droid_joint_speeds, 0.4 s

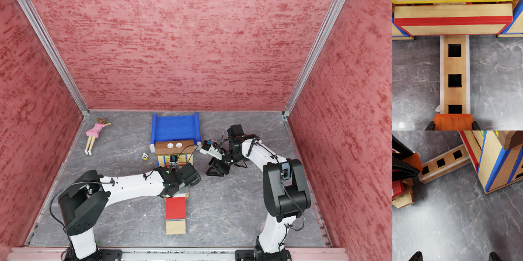R joints 12 104 71 -47 -41 -52, 326 -122 93, 0 67 -75, 93 -28 -25, 55. L joints -56 106 69 -37 -24 -56, 275 22 50, 48 3 -88, 6 -100 0, 30. Camera -126 -62 893, 64 0 -77, 0 -100 0

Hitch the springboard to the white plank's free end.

[0.00, 0.00, 0.00, 0.00, 0.00, 0.00, 0.41, 0.02, 0.06, 0.00, 0.06, -0.01, -0.01, 1.00]
